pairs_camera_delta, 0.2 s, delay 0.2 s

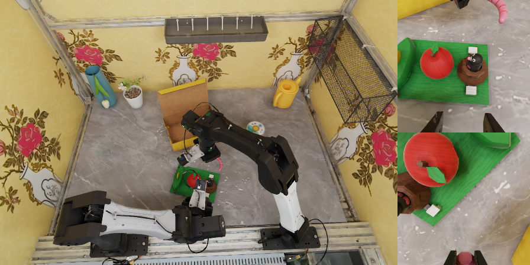R 30 100 912, 2 54 84, -47 -74 48, 15. L 7 240 824, 18 -25 95, 97 18 -14, 37. Camera 919, -2 -55 -84

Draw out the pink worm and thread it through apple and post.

R: position x=-39 y=+4 z=+8 rotation rx=-0.8 ry=+2.4 rz=+0.7 grip=-15 | L: position x=+10 y=+11 z=+22 rotation rx=+6.1 ry=+2.1 rz=+2.0 grip=-1
